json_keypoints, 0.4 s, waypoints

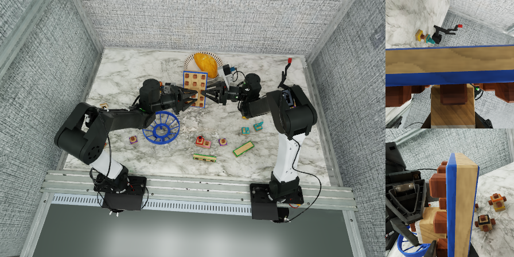R 364 -9 168, 5 100 1, 91 -4 -40, 27. L 325 34 182, 42 -89 -17, 37 -1 93, 31. Camera -173 11 865, 46 3 -89, 6 -100 0
{"right": {"points": [358.5, -129.3, 167.2, 342.8, -8.5, 177.3, 385.5, -10.4, 158.4]}, "left": {"points": [274.7, 140.5, 202.9, 334.7, 33.6, 205.6, 316.1, 33.9, 158.6]}}

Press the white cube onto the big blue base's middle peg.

{"right": {"points": [348.9, -120.5, 175.0, 330.4, -1.7, 181.5, 348.9, 0.0, 174.2]}, "left": {"points": [283.6, 147.1, 197.3, 344.9, 44.8, 181.2, 336.7, 44.7, 163.0]}}
